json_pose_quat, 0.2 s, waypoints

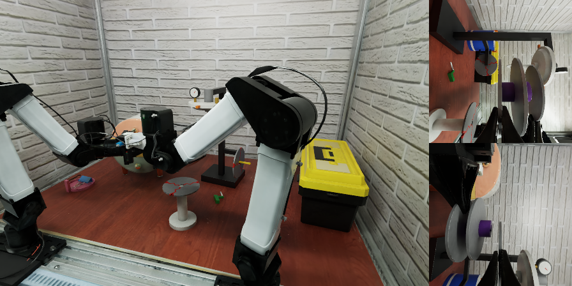R 263 26 267, 92 39 -2, 1 5 100, 4. L 307 92 202, 44 -90 -1, 1 0 100, 4. Camera -350 -300 462, 92 24 -32, 25 -97 0
{"right": {"position": [0.263, 0.026, 0.267], "rotation": [0.399, 0.383, 0.604, 0.574], "gripper": 0.004}, "left": {"position": [0.307, 0.092, 0.202], "rotation": [0.687, 0.690, 0.166, 0.156], "gripper": 0.004}}

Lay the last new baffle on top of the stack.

{"right": {"position": [0.272, 0.054, 0.277], "rotation": [0.380, 0.379, 0.595, 0.599], "gripper": 0.000}, "left": {"position": [0.307, 0.092, 0.201], "rotation": [0.688, 0.690, 0.162, 0.153], "gripper": 0.000}}
